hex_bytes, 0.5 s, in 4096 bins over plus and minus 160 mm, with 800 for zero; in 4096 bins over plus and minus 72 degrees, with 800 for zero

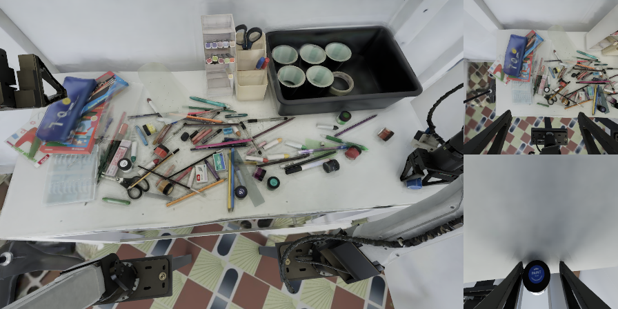R 519 550 168, -5 97 -25, 97 -1 -22, 54. L -295 260 204, -2 88 47, 100 -2 10, 93. Camera 564, 3 92 40, 100 -3 0

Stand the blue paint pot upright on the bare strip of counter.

7FC80080A7FF7FF8046A4800800800800800800000
